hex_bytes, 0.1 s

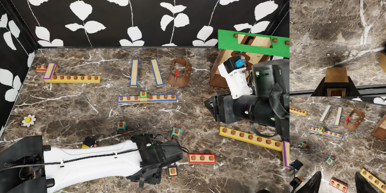R 197 451 263, -32 74 59, 94 15 32, 57. L -5 674 109, 0 100 -2, 99 0 -13, 31. Camera 712, -1 85 53, 100 1 0

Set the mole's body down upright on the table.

7E27AB82186B86D7BD66983C80D7AD7647D9836FFF
